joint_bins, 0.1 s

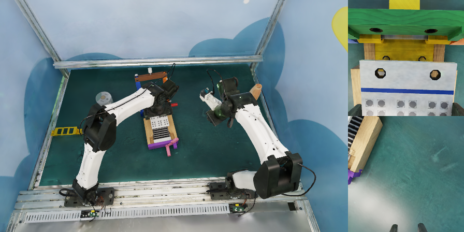R joints 12 72 64 -60 -10 -22, 271 -223 189, 35 24 -91, 57 -82 0, 18. L joints -44 125 107 -63 -12 -54, 357 11 93, 26 4 -96, 20 -98 1, 84. Camera -196 -40 946, 54 -3 -84, -5 -100 0

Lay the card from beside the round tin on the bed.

128 128 128 128 128 128 49 128 128 126 129 128 129 234
